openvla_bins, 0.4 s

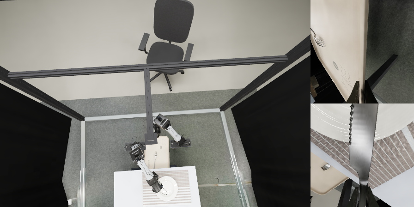R -27 681 1537, -3 31 95, -63 73 -26, 13. L 28 368 1848, 5 89 46, -2 -46 89, 8. Camera 1758, 0 -32 -95

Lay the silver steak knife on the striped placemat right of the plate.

127 151 118 127 150 181 19 128 128 128 128 128 128 4
